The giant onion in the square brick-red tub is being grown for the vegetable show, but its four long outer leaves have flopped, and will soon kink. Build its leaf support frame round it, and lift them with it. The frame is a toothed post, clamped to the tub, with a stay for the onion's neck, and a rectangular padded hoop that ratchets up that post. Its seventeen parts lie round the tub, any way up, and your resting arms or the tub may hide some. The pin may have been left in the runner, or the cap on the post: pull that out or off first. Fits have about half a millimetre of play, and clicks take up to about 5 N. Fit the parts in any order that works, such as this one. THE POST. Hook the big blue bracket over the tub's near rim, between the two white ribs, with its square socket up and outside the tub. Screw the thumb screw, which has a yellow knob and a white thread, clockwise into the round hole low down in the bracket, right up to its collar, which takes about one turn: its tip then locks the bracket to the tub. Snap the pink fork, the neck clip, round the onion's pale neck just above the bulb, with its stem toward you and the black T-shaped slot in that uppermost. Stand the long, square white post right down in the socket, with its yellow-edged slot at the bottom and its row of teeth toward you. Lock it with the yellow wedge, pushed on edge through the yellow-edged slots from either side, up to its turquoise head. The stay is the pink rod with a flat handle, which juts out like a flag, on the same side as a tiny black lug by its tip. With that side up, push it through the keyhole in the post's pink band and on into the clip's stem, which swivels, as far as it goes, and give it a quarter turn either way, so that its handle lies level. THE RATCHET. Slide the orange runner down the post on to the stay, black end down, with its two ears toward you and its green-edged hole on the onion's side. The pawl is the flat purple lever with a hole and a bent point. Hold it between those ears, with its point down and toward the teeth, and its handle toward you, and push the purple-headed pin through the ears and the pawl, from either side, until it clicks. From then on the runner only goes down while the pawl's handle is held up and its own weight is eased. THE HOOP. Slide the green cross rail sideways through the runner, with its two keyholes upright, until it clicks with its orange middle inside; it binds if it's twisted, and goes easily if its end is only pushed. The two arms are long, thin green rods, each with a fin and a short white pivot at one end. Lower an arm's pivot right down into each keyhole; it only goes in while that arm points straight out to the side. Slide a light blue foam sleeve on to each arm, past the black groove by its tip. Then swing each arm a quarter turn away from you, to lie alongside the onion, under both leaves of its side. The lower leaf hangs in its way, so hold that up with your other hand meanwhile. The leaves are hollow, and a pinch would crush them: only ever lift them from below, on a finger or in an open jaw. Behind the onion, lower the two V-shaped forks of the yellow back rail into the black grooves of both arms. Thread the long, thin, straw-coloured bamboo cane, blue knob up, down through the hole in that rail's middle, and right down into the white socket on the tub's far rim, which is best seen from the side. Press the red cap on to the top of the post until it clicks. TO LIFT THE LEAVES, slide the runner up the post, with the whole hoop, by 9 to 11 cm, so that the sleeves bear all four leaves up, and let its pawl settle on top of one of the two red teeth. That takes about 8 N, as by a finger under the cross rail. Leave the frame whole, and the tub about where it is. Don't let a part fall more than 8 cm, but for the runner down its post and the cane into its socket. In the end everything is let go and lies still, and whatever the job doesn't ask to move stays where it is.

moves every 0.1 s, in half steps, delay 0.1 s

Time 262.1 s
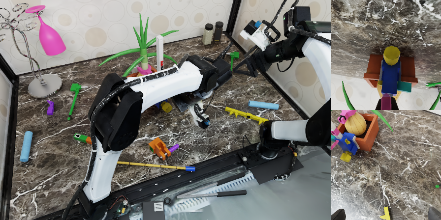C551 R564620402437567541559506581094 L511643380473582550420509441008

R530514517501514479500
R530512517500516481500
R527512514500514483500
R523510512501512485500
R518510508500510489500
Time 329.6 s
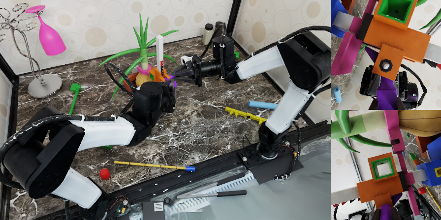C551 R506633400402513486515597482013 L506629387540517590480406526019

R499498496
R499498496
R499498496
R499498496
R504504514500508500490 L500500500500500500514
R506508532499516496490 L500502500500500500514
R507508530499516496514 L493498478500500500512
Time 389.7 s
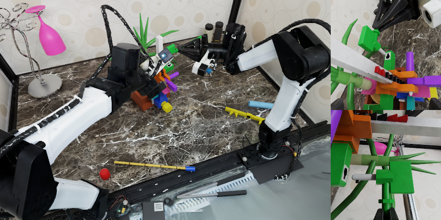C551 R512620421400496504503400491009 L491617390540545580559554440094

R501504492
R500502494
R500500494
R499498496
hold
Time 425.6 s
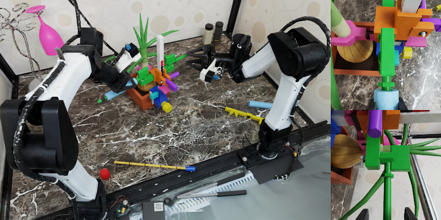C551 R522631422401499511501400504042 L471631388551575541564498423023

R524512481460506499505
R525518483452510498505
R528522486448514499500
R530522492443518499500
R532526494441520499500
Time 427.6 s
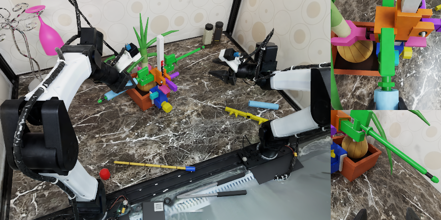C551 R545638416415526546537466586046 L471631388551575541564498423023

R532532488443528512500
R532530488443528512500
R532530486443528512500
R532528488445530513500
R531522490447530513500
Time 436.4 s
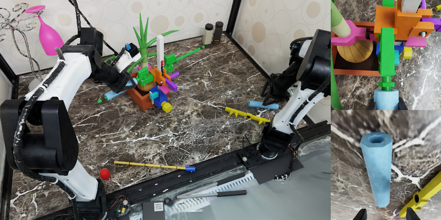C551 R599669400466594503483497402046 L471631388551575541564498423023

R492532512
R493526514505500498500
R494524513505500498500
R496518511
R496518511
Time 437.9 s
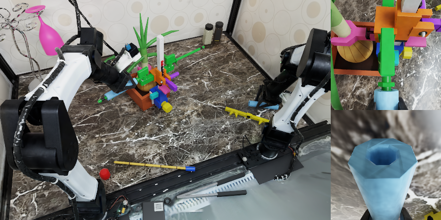C551 R597677402467594504483499401033 L471631388551575541564498423023

hold
R500500500502500501468
R500500500500500500468
R500500500500500500478
R500500500500500500478
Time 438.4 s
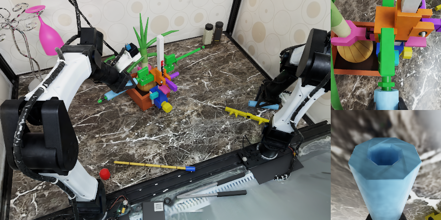C551 R596677402467594504483499401023 L471631388551575541564498423023

R500500500500500500478
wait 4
R500476500
R500454500
R487430514506492502490
R476414534512486502490
R452412553518476504490
R435418564520468509490
R424420573523464512490
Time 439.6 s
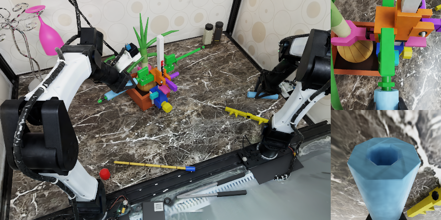C551 R591665410467594507495506400023 L471631388551575541564498423023

R422422579524464515490
R422426579524462515490
R422428579524460515490
R422426579525458513490
R421424581527458514490
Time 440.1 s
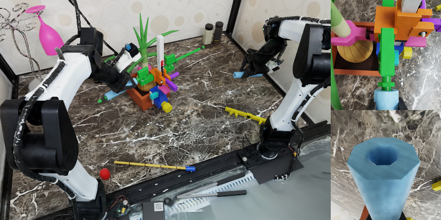C551 R576651426459590513518522404023 L471631388551575541564498423023

R421424581527456514490
R422424579527456514490
R426428574525458513490
R430432567525458513490
R438440557521462512490
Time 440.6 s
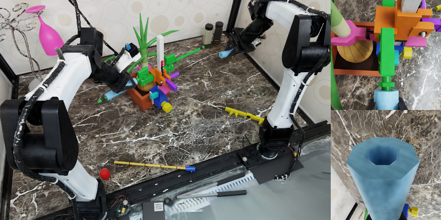C551 R561638443450585516540539417023 L471631388551575541564498423023

R445448549519466511490
R452460530516472510490
R457470515512478508490
R461478508508482507490
R469484504508488507490
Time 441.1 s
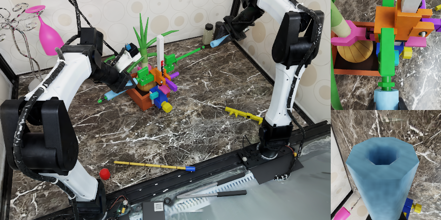C551 R553632449445583514550545426023 L471631388551575541564498423023

R474488502506492506490
R477492498507494505490
R478492497507496505490
R478490497507496505490
R481484500509498505490
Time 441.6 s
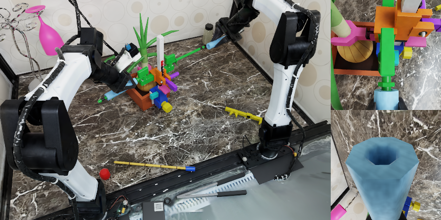C551 R549635447445583510552544427023 L471631388551575541564498423023

R488476504511498506490
R492474504511500506490
R494470504513500506490
R494470504513500506490
R494468504513498505490
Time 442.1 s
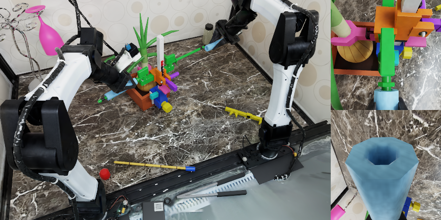C551 R548636447445583510552544427023 L471631388551575541564498423023

R494466506513498505490
R494470504511498506490
R494478504507498505490
R496488505
R497494503
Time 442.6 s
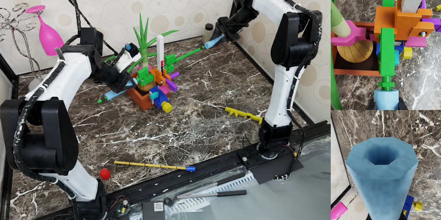C551 R548632447443581514552548429023 L471631388551575541564498423023

R499496504
hold
hold
hold
R500504500
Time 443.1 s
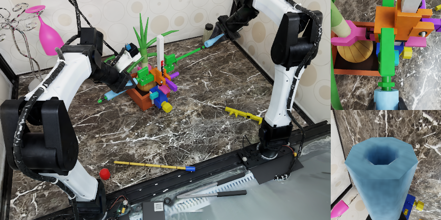C551 R548631448442580515551549430023 L471631388551575541564498423023

R500504500
R500504500
R500506500
R501506498
R501506498
R501506498
R501506498
R501506498
R501506498
R501506498
R498510499497498501490
R494516500497496503490
R492516499497496503490
R491516497
R489512494
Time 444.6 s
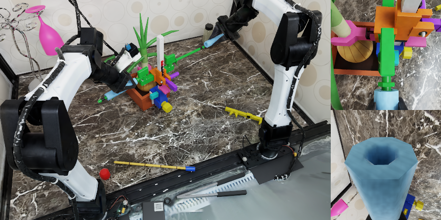C551 R547632448442580513552550431023 L471631388551575541564498423023

R491510495
R494508498
R497504501
R499504502
R497504501
R497504501
hold
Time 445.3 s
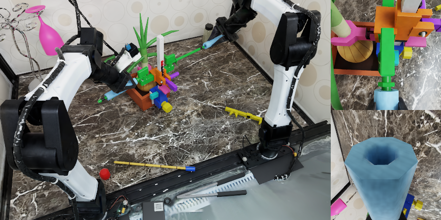C551 R546633447441580512553549431023 L471631388551575541564498423023

hold
hold
hold
hold
hold
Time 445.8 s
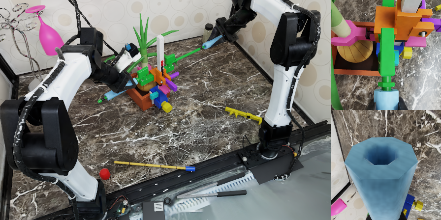C551 R546633447441580513552550431023 L471631388551575541564498423023

R497500497
R496500494
R494498494
R494494494
R492488493
R489488488
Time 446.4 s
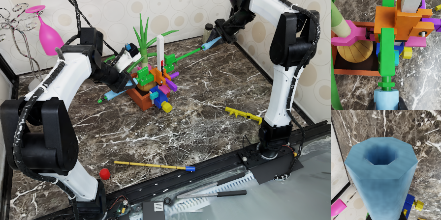C551 R545634447441580512552549430023 L471631388551575541564498423023

R490486486
R488486481
R486486478
R491486482
R495486485
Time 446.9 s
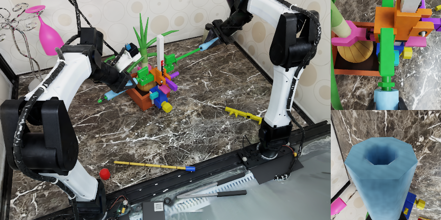C551 R541634445440579511552549430023 L471630388551575541564498423023

R496486488
R496486488
R497486490505502498490
R499486491506502496490
R499486491504502495490
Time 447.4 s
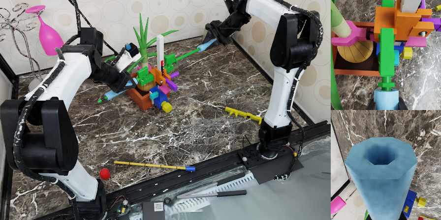C551 R540634443440579511552549430023 L471630388551575541564498423023

R499486491504502495490
R499488491
R498488489
R495486485
R495488485
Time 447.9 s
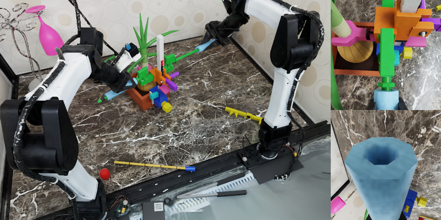C551 R538634442440580511552549430023 L471630388551575541564498423023

R495488485
R493488485
R495488485
R493488485
R493488485
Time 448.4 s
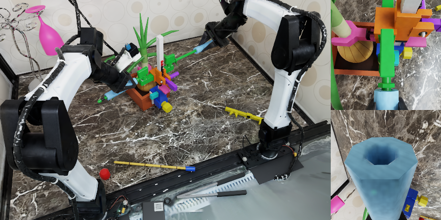C551 R535633440441580512552549430023 L471630388551575541564498423023

R493488485
R493488485
R493488485
R495488485
R493488485
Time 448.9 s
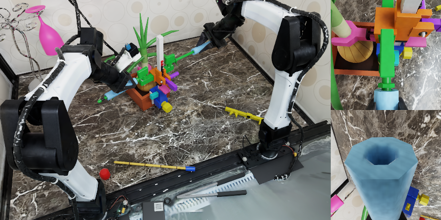C551 R533633438441580512552549430023 L471630388551575541564498423023

R493488485
R493488485
R493488485
R493488485
R495488485
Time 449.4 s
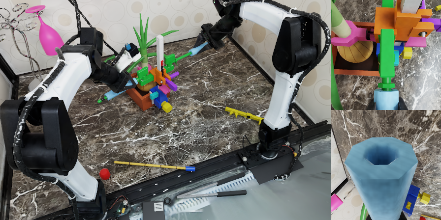C551 R530633436441580512553549430023 L471630388551575541564498423023

R495488485
R495488485
R495488485
R493488485
R493488485
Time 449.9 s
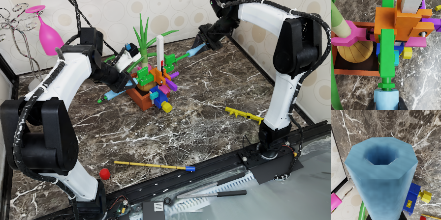C551 R528633434441580512553549430023 L471630388551575541564498423023

R493490485
R493490485
R493490485
R495490485
R495490485
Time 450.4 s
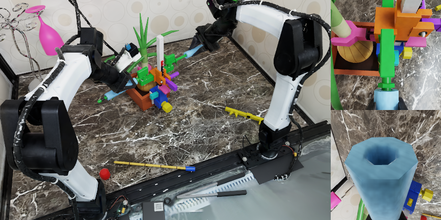C551 R525633432441580512553549431023 L471630388551575541564498423023

R495490485
R495490485
R495490485
R495490485
R496490488
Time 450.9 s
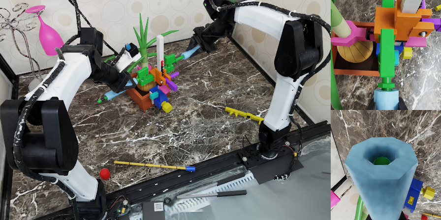C551 R522632430441580512553549431023 L471630388551575541564498423023

R495490485
R495492485
R495490485
R495490485
R495492485
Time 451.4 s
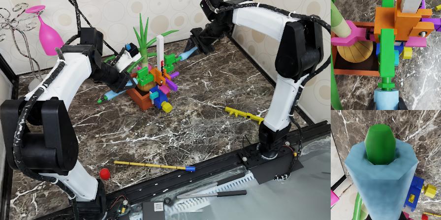C551 R520632428441580512553549431023 L471630388551575541564498423023

R496492488
R496492488
R494492487
R496492488
R496492486
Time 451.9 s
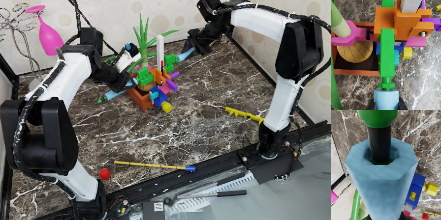C551 R517632426441580512553549431023 L471630388551575541564498423023

R496492486
R500492489
R503492492
R506492496
R508492496
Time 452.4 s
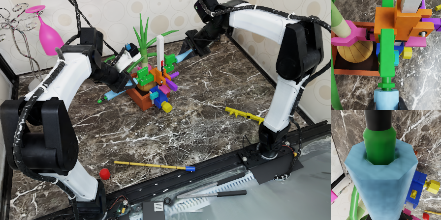C551 R516632424441580512553549431023 L471630388551575541564498423023

R507494498
R507494498
R504496501
R502496501
R502496501
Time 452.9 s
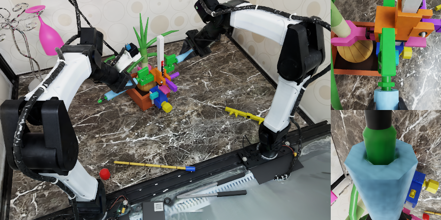C551 R516631424442581513553549430023 L471630388551575541564498423023

R502496501
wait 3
R503498499500508500490
R505500493500518500490
R508500490499526502490
R508500488499532502490
R504502495497524501490
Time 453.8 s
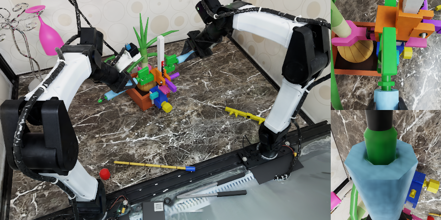C551 R518631422444581519545549426023 L471630388551575541564498423023

R501502498498514499490
R499502502498508499490
hold
hold
hold
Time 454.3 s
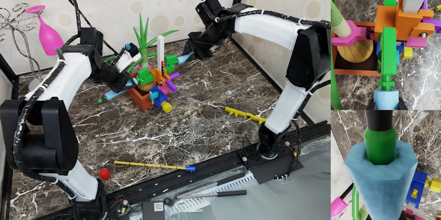C551 R518631421445581522541548423023 L471630388551576541564498423023

hold
R501504504 L500500500500500500520
R506504506501500498490 L501500498500500500520
R504504508501500498520 L489482490500500500517
R504504506501500498520 L475466481
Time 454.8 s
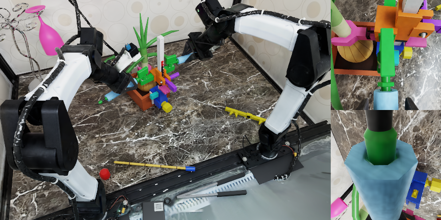C551 R518631421446581522541548422033 L471631387551576540564497424042

R516486501501500498517 L481448476503496499494
R529466495 L488430479509492499494
R548458491501494498494 L520430486511484498489
R560452493502488501494 L537440496512474496492
R570478495499478502489 L554450508512462496489
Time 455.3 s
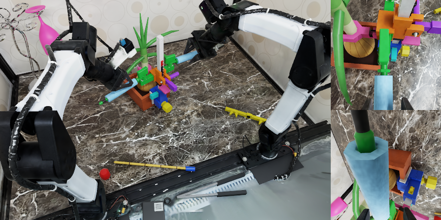C551 R524627420446581522541548422037 L471622383549575544568498427029

R570504493497468501492 L557454520514452496492
R571526491499460508489 L550458526516446497489
R572538487502454513492 L542456532517442495492
R557534484501458515500 L525462532517448495500
R549530487509456522492 L527456533517444493494
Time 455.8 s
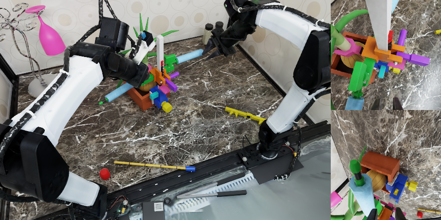C551 R541630422441580514549549428022 L486616383539573557582501443015

R545532492515452531493 L535446533522442493494
R537544496515450535491 L550438534523438493489
R526548505518450538494 L551434541526436492493
R499554510520446539488 L544450549523434493500
R483556511522448541492 L538464549523432493500
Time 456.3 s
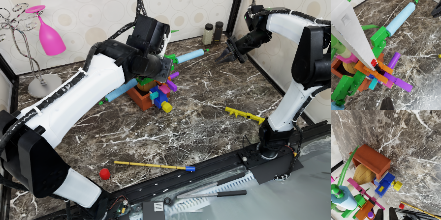C551 R550638423427568504556563446000 L499609385522567571594504467000

R473552518523452542500 L535486557523432493500
R471550522527458545500 L538502560523432493500
R479532518522470535500 L519504549518446496500
R476526519522476535500 L514512551519452494500
R471522522522480535500 L513516553521454495500
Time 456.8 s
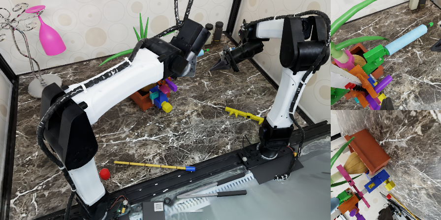C551 R545648425417555493554578468000 L509613393500562578600505496000

R468530525521482537500 L525522557521456495500
R455538533521482537500 L536536561521458495500
R440538538524482540500 L532544560520460496500
R436534537523484538500 L523534555521464495500
R430528541523486538500 L519524549521468495500
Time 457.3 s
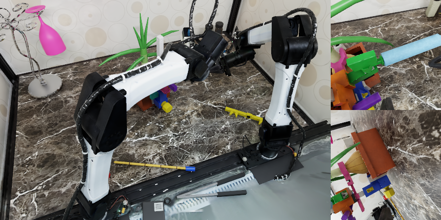C551 R536657431409540489542590484000 L516625404482558580598504519000

R428522549524488536500 L517518542518470496500
R421522551520488534500 L520516541518472496500
R442514539514492528500 L512512527515478499500
R442512539513490530500 L495514526511482504500
R441510541511490529500 L485510531509484505500
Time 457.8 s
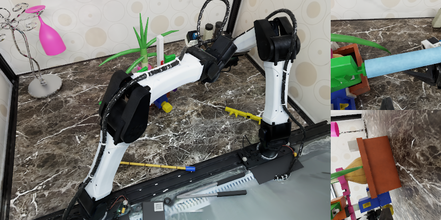C551 R525661437406531488531595496000 L520629409476554581596499529000

R440518538509488529500 L484504535509486505500
R439518523505488523500 L486504527507488505500
R448510516504490518500 L483504519506490506500
R454504511503492516500 L485500514506490506500
R463504510504492514500 L488500511506492506500
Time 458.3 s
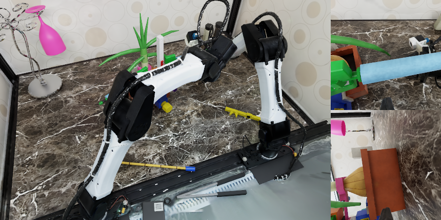C551 R514664441404523485523597502000 L520630412475553581595498530000

R470510507500494511500 L488500511506492506500
R475512504499494510500 L488500511506492506500
R478514501497496508500 L490502509505492504500
R479516499497496508500 L493500508503494503500
R480518495498496506500 L494498504
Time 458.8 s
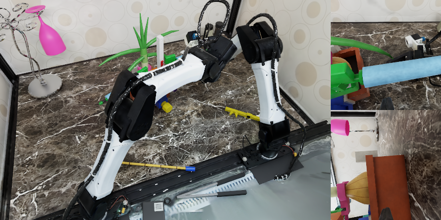C551 R509663442403520485519598504000 L519630413471551581594500533000

R481524493497496503500 L496498501
R486530491495496502500
R490530492495496502500
R496530492495496502500
R500532494494496500500
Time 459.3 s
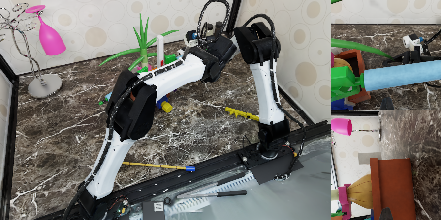C551 R506662442403518484518598505000 L519629413470550581594500534000

R502532494494498500500
R502532494494496500500
R502526494
R501512496
hold
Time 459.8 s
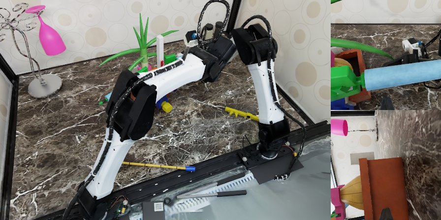C551 R506667441403519483519598501000 L518630413470550581594501534000

R500492500
R500492500
R501494503
R501494504
R501496504
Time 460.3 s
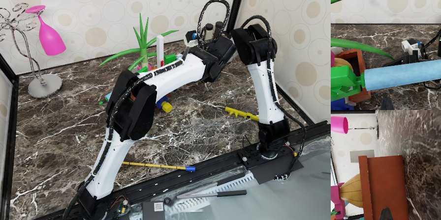C551 R506666440403518482518598502000 L518630413470550581594501534000

hold
hold
hold
R504488501
R506478502501500503500
R512464508
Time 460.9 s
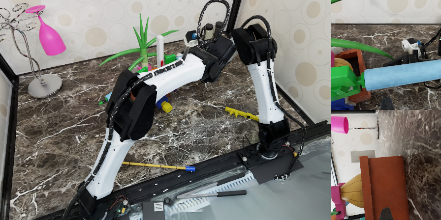C551 R506666440403518482518598502000 L518630413470550581594501534000

R520448515
R529424525
R538402530506502502500
R543380528506500502500
R545370522
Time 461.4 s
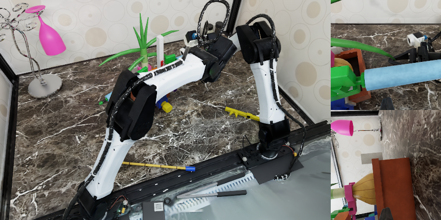C551 R512655447403518483518598503000 L518630413470551581594500534000

R540364512
R538366501
R531370490496496501500
R525372483494498500500
R514384473492498499500
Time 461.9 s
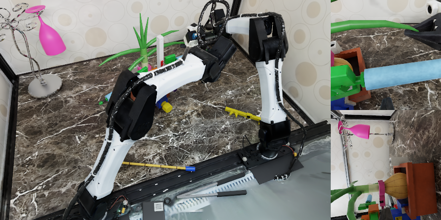C551 R517635453403518483517598506000 L518630413470551581594501534000

R504394470492498499500
R502412471494498500500
R500428475
R501448479
R502460482
